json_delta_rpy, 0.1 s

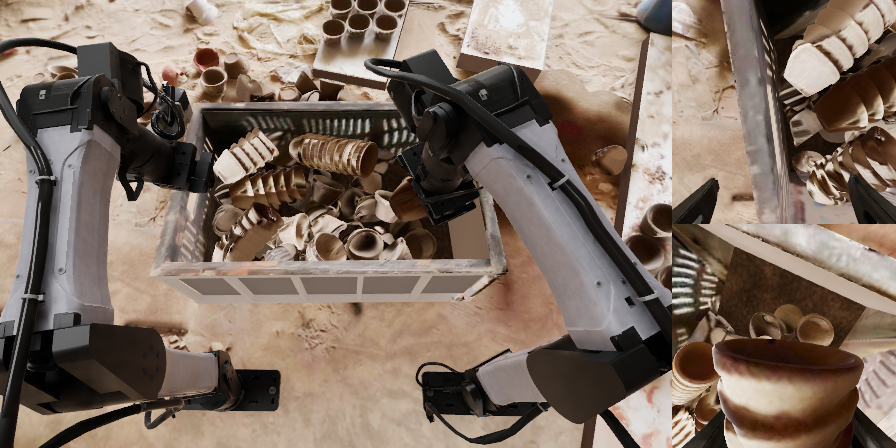R 280 -122 247, 21 -7 -97, -89 -43 -16, 70. L 315 276 239, 28 2 -96, -13 -99 -6, 90. Camera 0 0 748, 41 4 -91, 1 -100 -4

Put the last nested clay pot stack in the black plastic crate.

{"right": {"position": {"x": 10.0, "y": 25.7, "z": -7.3}, "rotation": {"roll": 0.4, "pitch": 0.4, "yaw": -0.5}, "grip": 0.32}, "left": {"position": {"x": 0.5, "y": 0.4, "z": 0.5}, "grip": 1.00}}
